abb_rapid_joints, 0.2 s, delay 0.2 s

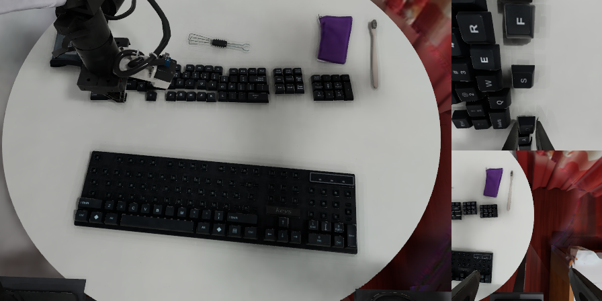R joints -13 79 98 -84 -7 -10, 280 -354 295, 45 2 -89, -1 -100 -3, 92. L joints -16 120 88 -59 0 75, 373 202 19, -2 1 -100, -100 2 2, 16. Camera 26 -13 535, 42 3 -91, 3 -100 -2
T_ROB_R: MoveAbsJ [-13.2,78.5,98.2,-83.9,-6.5,-10.5], vmax, fine, tool0;
T_ROB_R: g_MoveTo 91.8;
T_ROB_L: MoveAbsJ [-16.4,120.4,87.8,-58.9,0.4,74.9], vmax, fine, tool0;
T_ROB_L: g_MoveTo 16.4;

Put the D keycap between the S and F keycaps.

T_ROB_L: MoveAbsJ [-16.4,115.5,88.2,-59.6,0.3,74.9], vmax, fine, tool0;
T_ROB_L: g_MoveTo 13.3;
